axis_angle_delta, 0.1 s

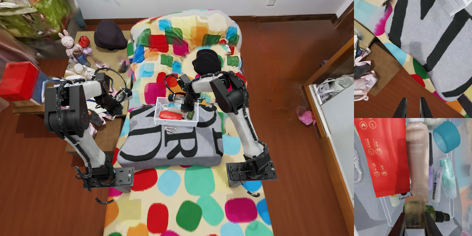R 387 -48 72, 4 17 -98, 96 -28 -1, 23. L 326 300 174, 12 -16 -98, -77 -64 1, 16. Camera -174 21 996, 48 -2 -88, -4 -100 0

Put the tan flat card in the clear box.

right position: 0.2 0.0 -0.9; rotation: 0.83 0.03 0.56 1.6; gripper: 1.3
left position: 0.0 0.0 0.0; gripper: 1.6
